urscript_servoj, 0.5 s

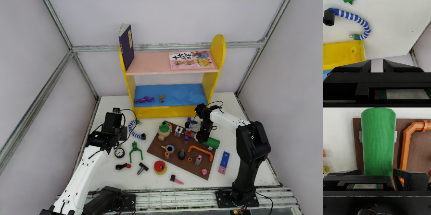R joints 20 110 81 -62 -2 -44, 325 -187 57, -3 2 -100, -89 46 3, 65. L joints -13 63 62 -52 -15 -6, 288 282 229, 65 13 -75, -3 99 15, 18. Camera -118 62 877, 65 -1 -76, -3 -100 -2
servoj([0.3413, 1.9200, 1.4071, -1.0839, -0.0283, -0.7655]) # right
rq_move(78) # right
servoj([-0.2229, 1.0961, 1.0881, -0.9005, -0.2660, -0.1037]) # left
rq_move(205) # left

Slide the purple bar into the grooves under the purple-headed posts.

servoj([0.1610, 1.4860, 1.2829, -1.1895, -0.0212, -0.4732]) # right
servoj([-0.5213, 1.5092, 1.0595, -0.1134, -0.5721, -0.2900]) # left
rq_move(208) # left
